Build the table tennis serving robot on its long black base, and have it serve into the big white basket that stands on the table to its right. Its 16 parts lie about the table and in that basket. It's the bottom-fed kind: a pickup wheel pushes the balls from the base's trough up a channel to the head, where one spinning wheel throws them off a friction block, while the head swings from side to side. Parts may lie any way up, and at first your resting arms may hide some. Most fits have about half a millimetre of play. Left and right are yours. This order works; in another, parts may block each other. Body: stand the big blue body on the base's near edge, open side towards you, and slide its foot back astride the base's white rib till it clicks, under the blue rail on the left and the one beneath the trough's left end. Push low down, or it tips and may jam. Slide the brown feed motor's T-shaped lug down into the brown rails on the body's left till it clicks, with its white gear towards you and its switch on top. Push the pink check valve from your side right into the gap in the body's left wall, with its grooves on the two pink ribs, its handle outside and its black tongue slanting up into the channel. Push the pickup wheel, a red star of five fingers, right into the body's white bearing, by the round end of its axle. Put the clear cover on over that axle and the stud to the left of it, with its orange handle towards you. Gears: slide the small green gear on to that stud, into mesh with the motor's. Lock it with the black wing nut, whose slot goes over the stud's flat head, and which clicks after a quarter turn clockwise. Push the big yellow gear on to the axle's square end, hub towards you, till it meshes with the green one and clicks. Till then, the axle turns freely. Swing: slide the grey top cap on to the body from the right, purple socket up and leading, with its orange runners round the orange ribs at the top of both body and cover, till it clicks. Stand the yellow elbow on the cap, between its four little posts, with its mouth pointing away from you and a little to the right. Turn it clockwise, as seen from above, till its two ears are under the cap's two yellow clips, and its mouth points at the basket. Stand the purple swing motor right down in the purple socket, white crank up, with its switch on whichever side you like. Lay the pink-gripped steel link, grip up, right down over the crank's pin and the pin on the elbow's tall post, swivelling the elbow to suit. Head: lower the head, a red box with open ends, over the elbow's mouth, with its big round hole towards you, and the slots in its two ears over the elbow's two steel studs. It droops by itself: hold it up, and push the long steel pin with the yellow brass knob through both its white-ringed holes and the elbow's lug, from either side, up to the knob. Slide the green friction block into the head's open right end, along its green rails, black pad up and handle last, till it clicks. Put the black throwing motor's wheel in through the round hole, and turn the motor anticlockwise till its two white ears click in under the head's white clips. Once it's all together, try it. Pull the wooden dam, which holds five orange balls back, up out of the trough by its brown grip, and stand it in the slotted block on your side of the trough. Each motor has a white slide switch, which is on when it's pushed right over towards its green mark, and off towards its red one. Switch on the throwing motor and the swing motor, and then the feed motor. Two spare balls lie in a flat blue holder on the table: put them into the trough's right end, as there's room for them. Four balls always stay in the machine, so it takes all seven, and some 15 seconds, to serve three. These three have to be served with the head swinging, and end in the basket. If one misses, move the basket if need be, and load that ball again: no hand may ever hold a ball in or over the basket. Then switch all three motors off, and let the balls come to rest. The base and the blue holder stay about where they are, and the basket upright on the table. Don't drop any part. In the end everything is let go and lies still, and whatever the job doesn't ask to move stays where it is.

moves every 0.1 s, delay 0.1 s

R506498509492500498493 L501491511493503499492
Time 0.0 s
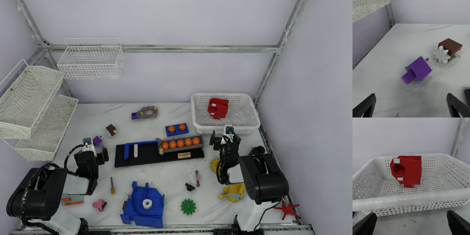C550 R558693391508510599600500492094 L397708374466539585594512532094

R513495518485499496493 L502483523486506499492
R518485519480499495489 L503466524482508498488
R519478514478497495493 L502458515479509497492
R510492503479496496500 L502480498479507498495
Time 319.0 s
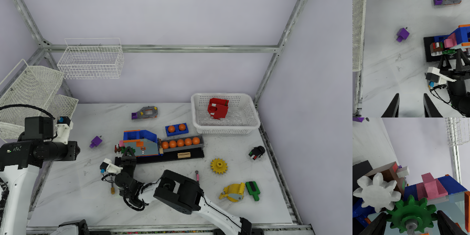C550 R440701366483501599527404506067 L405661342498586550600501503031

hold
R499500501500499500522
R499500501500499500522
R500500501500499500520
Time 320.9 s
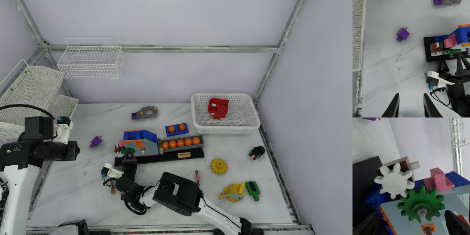C550 R440705361481502598524403507087 L405661342498586550600501503031

R504483490501502505500
R504484490501502504500
R504484488501502503500
R503485487501501503500
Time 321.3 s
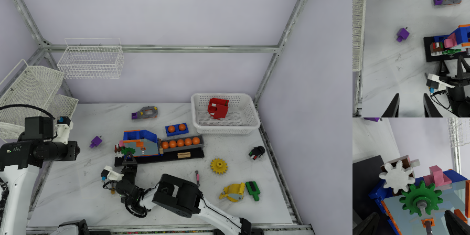C550 R441705359481502598524403507087 L405661342498586550600501503031

R502485487501501503500
R502485490501501503500
R503485493501502503500
R503485496501502504500
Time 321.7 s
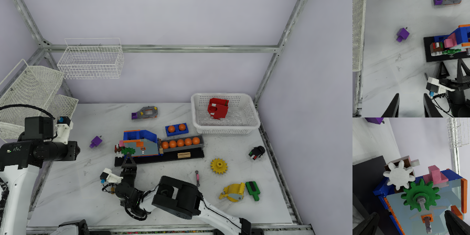C550 R441705357481502598524403507087 L405661342498586550600501503031

R504485496501502504500
R503485497501501504500
R503485497501501504500
R503485497501501503500
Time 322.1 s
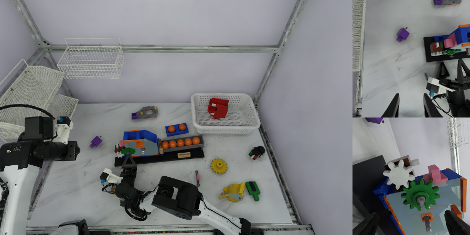C550 R441705357481502598524403506087 L405661342498586550600501503031

R503485497501501503500
R502485497500501503500
R502485497500501503500
R502485497500501503500
R502485497501501503500
R502485497501501503500
R502486497501501504500
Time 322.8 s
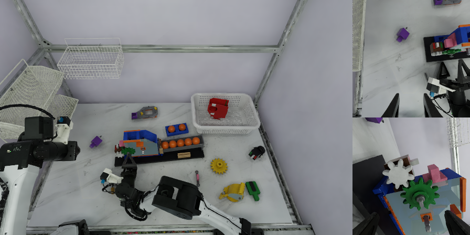C550 R441705356481502598524403506087 L405661342498586550600501503031

R502487497501501503500
R502487497501501503500
R501487498501501503500
R501486498501501504500
R501486498501501504500
R501486498501501504500
R501486498501501504500
R501486498501501504500
R501488498501501503500
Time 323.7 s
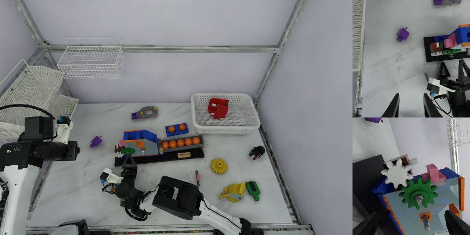C550 R441704356482502598524403506087 L405661342498586550600501503031

R501492498
R501498499
hold
hold
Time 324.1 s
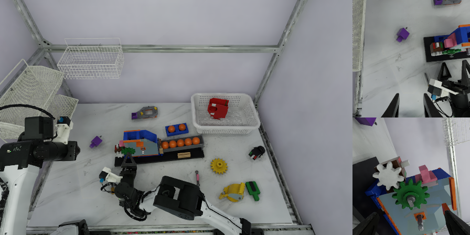C550 R441701356482501598527404505087 L405661342498586550600501503031

hold
R507481497498498498494
R514460494495496496494
R523442499493494495490
R526434506491493496494
R534453511487491493491
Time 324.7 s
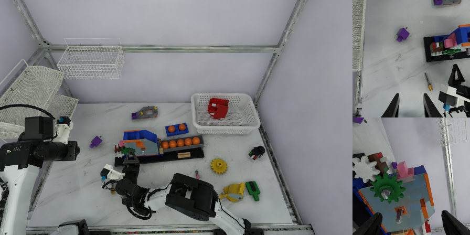C550 R448681353479504598526404509076 L405661342498586550600501503031

R542478515482491487494
R541509515476491483490
R534526512472491483493
R531539506469492485490
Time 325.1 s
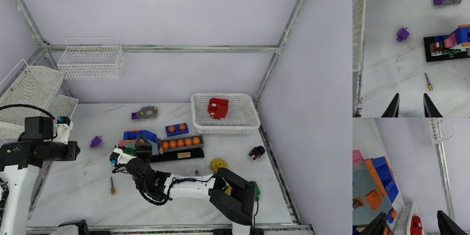C550 R462668359473519595521405525064 L405661342498586550600501503031

R531543501467493486494
R534536495467496490491
R536526491468498493494
R539521485469501496490
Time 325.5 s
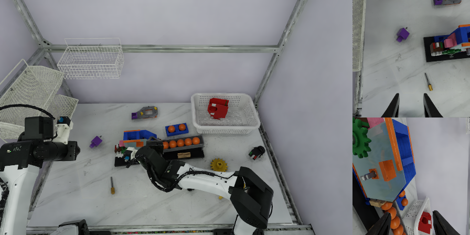C550 R472677361473545585510413548054 L405661342498586550600501503031

R542520481469503496493
R544520476469504496491
R544518473469505496494
R533514477476504497500
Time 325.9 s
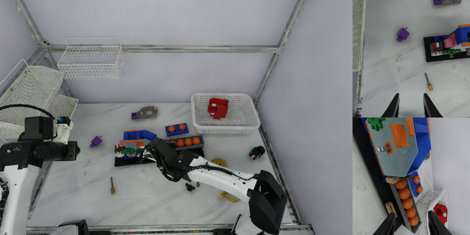C550 R486680356477568570510431571041 L405661342498586550600501503031

R533512475477506497493
R535511472476507497493
R530509476479506497500
R533507474479508498495
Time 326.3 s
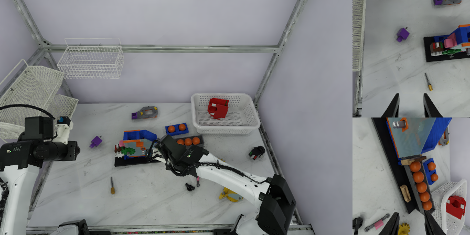C550 R494681351481579558513443581034 L405661342498586550600501503031

R535508469477508498495
R529509473480507498500
R528515472478509497500
R526522471476510497500
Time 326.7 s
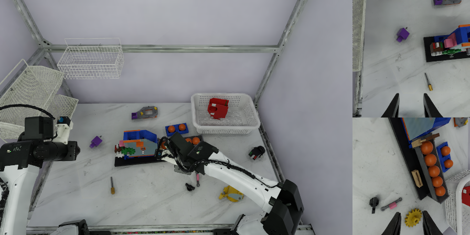C550 R504682344486588545521458588029 L405661342498586550600501503031

R527532469473513497500
R527538469472514497500
R525546466470515496500
R523547465471514496500
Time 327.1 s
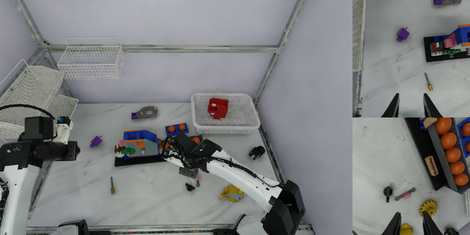C550 R510688339489594531531473591029 L405661342498586550600501503031

R517538471475511496500
R513535476480508496500
R510531480483506496500
R510531482485505496500
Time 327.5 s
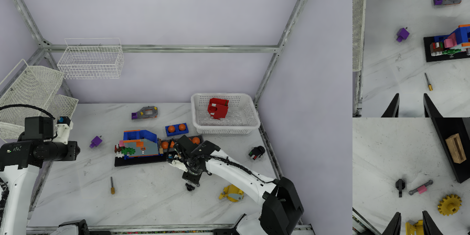C550 R514697334492598516540488591029 L405661342498586550600501503031

R508529485487505496500
R507525488489504497500
R506522488489503497500
R507520489490503497500
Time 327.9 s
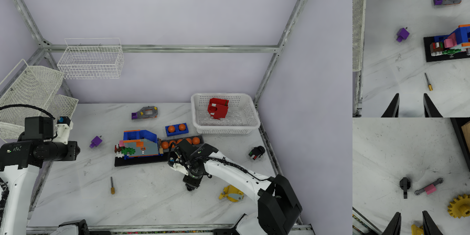C550 R515703332493599511543493590029 L405661342498586550600501503031

R507520489490503497500
R508520488489503496500
R508519488489503496500
R507517489490502496500
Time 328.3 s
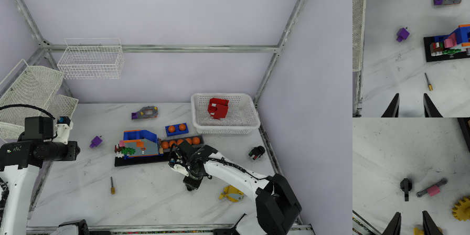C550 R515706331492599509545495589029 L405661342498586550600501503031

R507515489491502496500
R507512489491501496500
R507512489491501496500
R507512489491501496500
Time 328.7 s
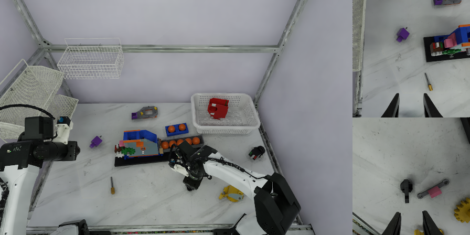C550 R515706331492599509545496589029 L405661342498586550600501503031

R507512489491501496500
R508512488491501496500
R508512488491501495500
R508511488491501495500
R508511489491501495500
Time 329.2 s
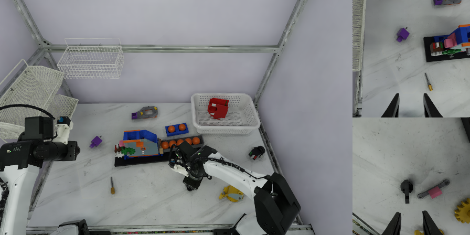C550 R515707331492599509546496589029 L405661342498586550600501503031

R508511489491501495500
R508511489491501495500
R508511489491501495500
R508511489491501495500
R508511489491501495500
R507508489492501496500
R505504492494500498500
R503501495497500499500
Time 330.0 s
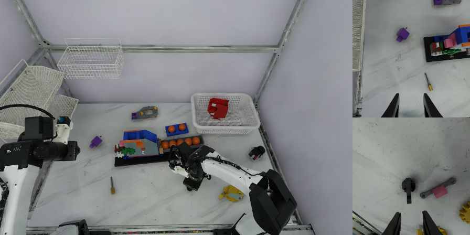C550 R517709329495600503546499589029 L405661342498586550600501503031

R502505497
R502508497497500499500
R502511497497500499500
R501512498497500499500
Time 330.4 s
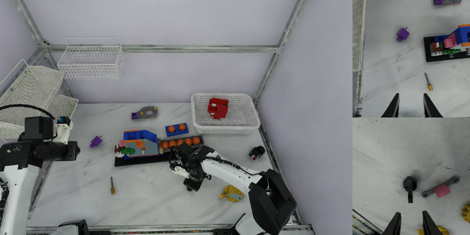C550 R517710329496600502547500588029 L405661342498586550600501503031

R500511499
R499511500
R499509500498500500500
R499507500
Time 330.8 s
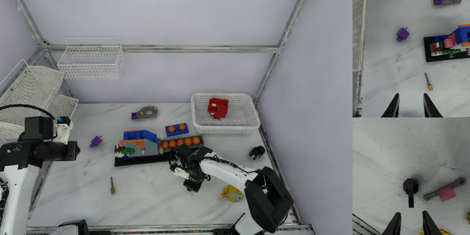C550 R517714329497600500547502588029 L405661342498586550600501503031

R500504500
hold
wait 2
R500505499
R500508499
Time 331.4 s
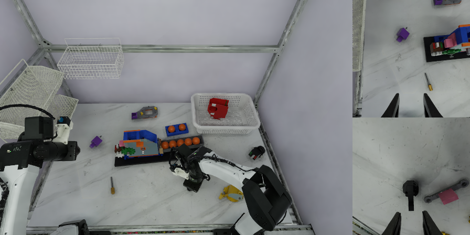C550 R517714329496600499547502588029 L405661342498586550600501503031

R500510499
R500511499
R499511500
R499511500
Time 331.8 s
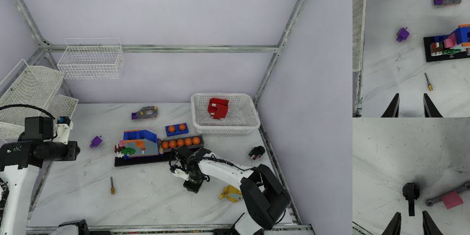C550 R517717329497600499547503588029 L405661342498586550600501503031

R499508500
R499505500
R499502500
hold
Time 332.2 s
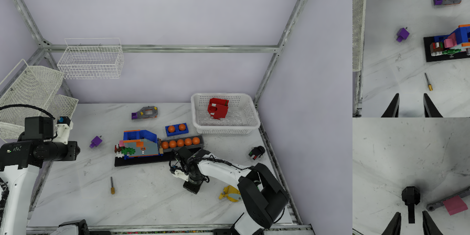C550 R517719329496600499547503588029 L405661342498586550600501503031

R501502499
R501502499
R501502499
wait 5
R501500499500499500470
R500500499500499500470
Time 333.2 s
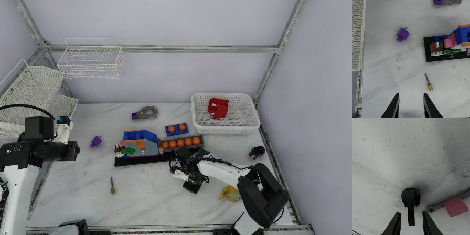C550 R517719329496600499547503588011 L405661342498586550600501503031

R500499500500499500489
R500499500500499500494
R500499500500499500494
R500499500500499500494
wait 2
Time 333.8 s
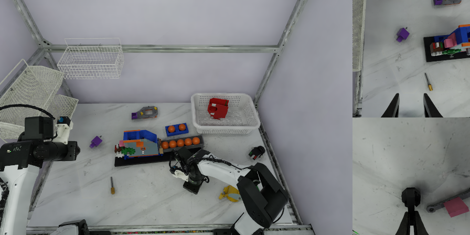C550 R517719329496600499547503588007 L405661342498586550600501503031

hold
hold
R499482501501500501494
R498465503502500501494
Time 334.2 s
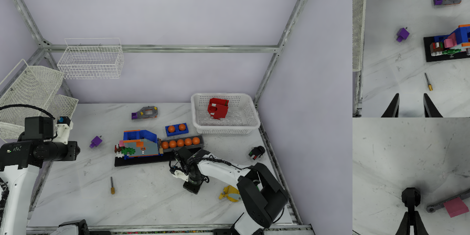C550 R517719329497600498547503588007 L405661342498586550600501503031

R494445509507496501494
R490432514511492502494
R491434516515488501494
R492441515517485498493
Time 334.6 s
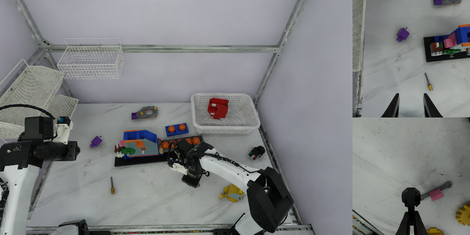C550 R513702334492599507542497591007 L405661342498586550600501503031

R493447514519483496493
R492447516521483496493
R490444518523484497493
R489443519525484498493
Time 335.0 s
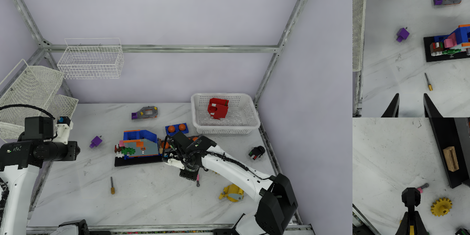C550 R509688337492597521525482595007 L405661342498586550600501503031

R484452523526485498493
R480462526526485498493
R471472531527486499493
R463476536529487501493
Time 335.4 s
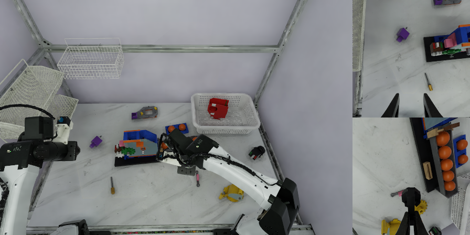C550 R504680341489592538508463593007 L405661342498586550600501503031

R456478538531488502493
R454482538531489502493
R454483535532490502493
R454480533532492503493
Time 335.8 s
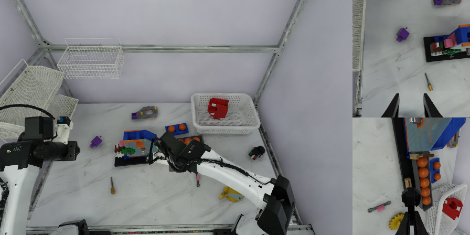C550 R494678347483583554495445583007 L405661342498586550600501503031

R453475529533493504493
R453470526534494505493
R455467521535496506493
R457465517535498506493
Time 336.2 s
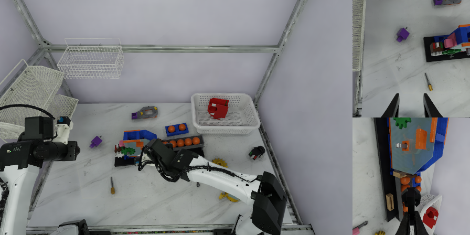C550 R479677352476565572483424563007 L405661342498586550600501503031

R459462511535500508493
R462460507535502509493
R465461500535505510493
R467462495535508512493
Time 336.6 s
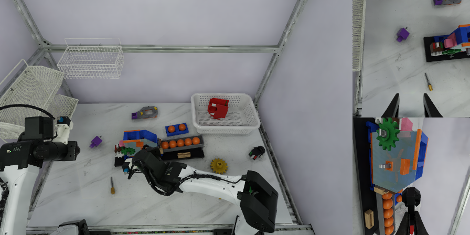C550 R468675352471546584479412542007 L405661342498586550600501503031

R469475494530509513493
R471487495525510514493
R475496497520511515493
R479502496516511515493
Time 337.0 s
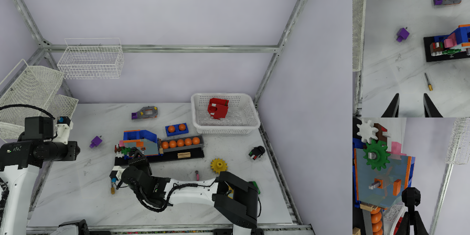C550 R456677350471524593480404519007 L405661342498586550600501503031

R483506494514510516493
R485507493512509517493
R490495495510508517493
R493497494508508517493
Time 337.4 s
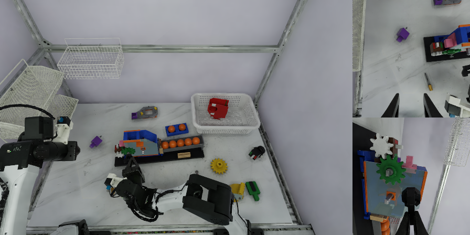C550 R450690348475515596481402510007 L405661342498586550600501503031

R494498493508508518493
R492505492507507517493
R494508492506506515493
R497501501505505514493
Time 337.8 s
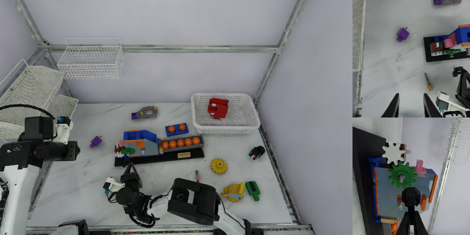C550 R447699346478509597484401505007 L405661342498586550600501503031

R498492508505505515493
R498488512505505515493
R498490512504505514493
R500492511503504512493
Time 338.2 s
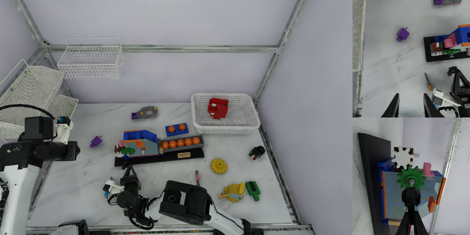C550 R446702347479506598487401503007 L405661342498586550600501503031

R500492509503503512493
R499491508503503511493
R497491507503503511493
R497492508503502511493
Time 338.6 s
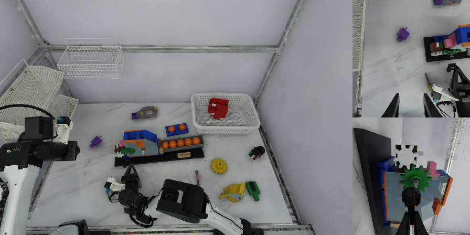C550 R446704350481505598489401502007 L405661342498586550600501503031

R498491506502502511493
R499490504502502510493
R499487502502502510493
R498487501502501511493
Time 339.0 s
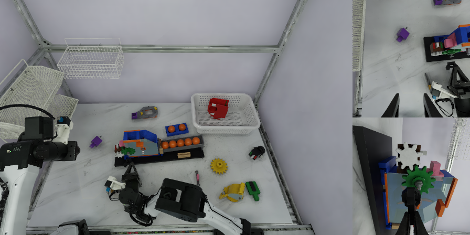C550 R446705351482504598489401502007 L405661342498586550600501503031

R498487501502501510493
R498487501502501510493
R498487501502501510493
R498487501502501510493
R498487501502502510493
R499489501502502510493
R500492501501501508493
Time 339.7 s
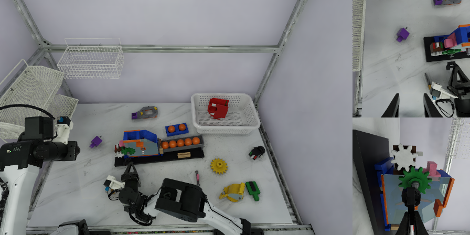C550 R445703351482502598493400501007 L405661342498586550600501503031

R501496500501501505493
R501498500500501504493
R502498500500501504493
R502498500500501504493
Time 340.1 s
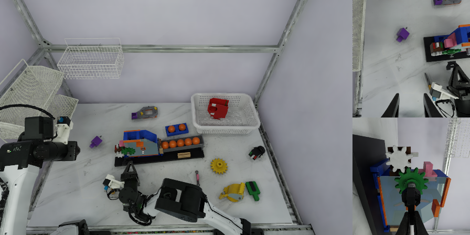C550 R445702351482502598495400501007 L405661342498586550600501503031

R502498500500501504493
R502498500500501504493
R502498500500501504493
R502498500500501504493
R502498500500501504493
R501498500500501503493
hold
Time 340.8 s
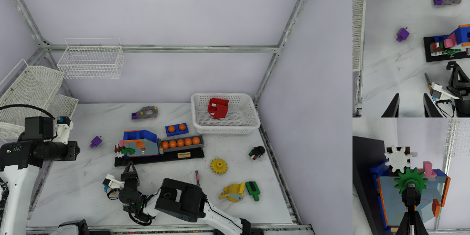C550 R445702351482502598497400501007 L405661342498586550600501503031

hold
R501499503
R501499506500502502493
R501499506
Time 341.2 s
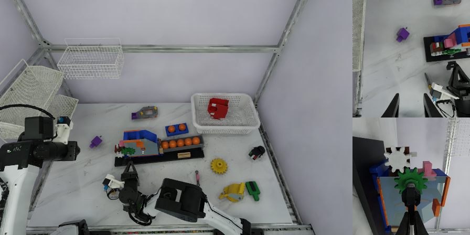C550 R446702352482502598498400501007 L405661342498586550600501503031

R500499508499503502493
R499501508
R499503507
R499505505
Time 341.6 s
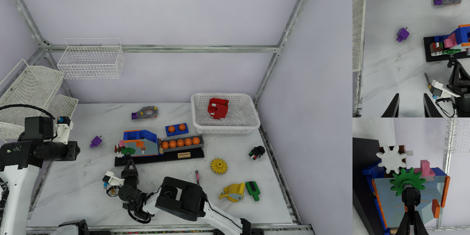C550 R445700354484501599502400501007 L405661342498586550600501503031

R499506502
R499505501
R498504500
R498503500
